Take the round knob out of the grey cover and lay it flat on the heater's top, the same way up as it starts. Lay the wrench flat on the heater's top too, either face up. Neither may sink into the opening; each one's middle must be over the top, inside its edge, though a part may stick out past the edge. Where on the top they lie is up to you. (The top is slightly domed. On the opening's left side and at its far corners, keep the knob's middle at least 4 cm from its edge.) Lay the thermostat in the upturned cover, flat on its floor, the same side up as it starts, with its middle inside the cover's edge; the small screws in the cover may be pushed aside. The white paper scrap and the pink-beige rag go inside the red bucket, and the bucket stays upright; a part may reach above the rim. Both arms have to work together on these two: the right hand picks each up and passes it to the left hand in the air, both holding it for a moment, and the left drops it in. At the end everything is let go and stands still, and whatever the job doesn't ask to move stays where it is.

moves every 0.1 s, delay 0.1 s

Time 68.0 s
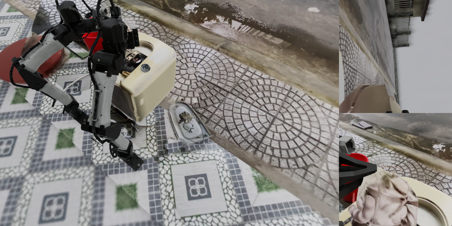C561 R451609410496520598600501504090 L440618442597499523502401489009

R512507486496508499500 L457514574517469516493
R514512497495507500500 L453512575517468518493
R513511499495507500500 L451514576516468520493
R513509499496507499500 L448521577513469524493
R512507499497506499500 L446526576511470527493
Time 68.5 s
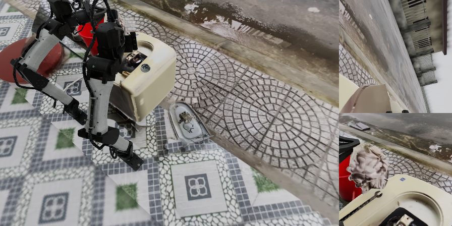C561 R451609406497521598600501502090 L424618465584504554521406473009

R511505500498505499500 L446533574508473530493
R507504500498504499500 L446539571505475533493
R503503500 L447545569501478535493
R501502501 L446549567498481536493
L446552566496483538493
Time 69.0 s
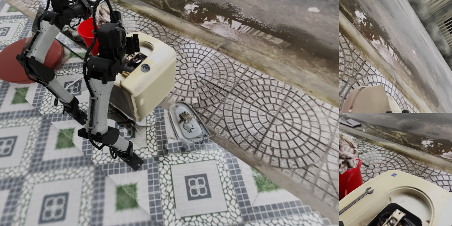C561 R455611406504524597600501496090 L405625492560518578557422474009

R499499501 L445554564495484539493
R498499501 L445556562495488542493
R499499501 L445559560495491544493
R499499501 L444564556494494546493
L445568552492497547493
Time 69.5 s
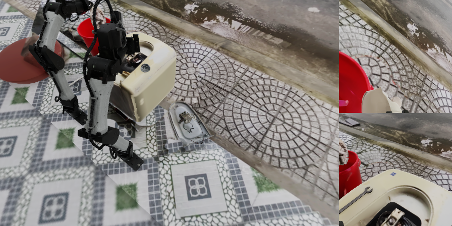C561 R455611406504524597600501496090 L387639516535537586588454484009

R499498501 L452572542489499541493
L458573534487501536493
R499498500 L468577522483501527493
R499497499 L476575515482501520493
R499497498 L483568508483500514493
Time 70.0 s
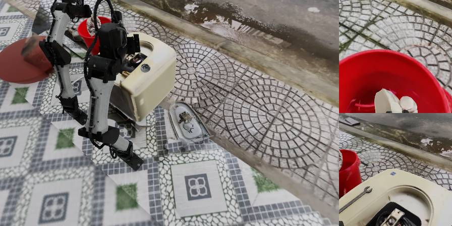C561 R455611407504525597600501496090 L373664532517557581599492485009

R499497498 L487561504484499510493
R499498499 L487549502487498507493
R499498499 L488543502489497506493
R499498499 L488539501489497505493
R499498499 L488535502490497505493
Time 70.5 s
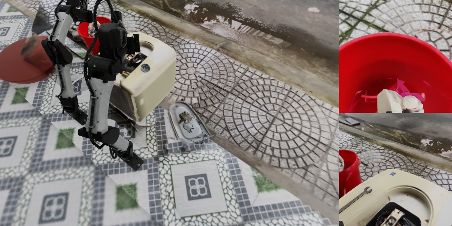C561 R455611407504525597600500496090 L373671532515562577599496484009

R500498499 L489532502491497504493
R500498499 L489531502492497504493
L490525501493498504493
L492517499495498503493
L496510499497499502493
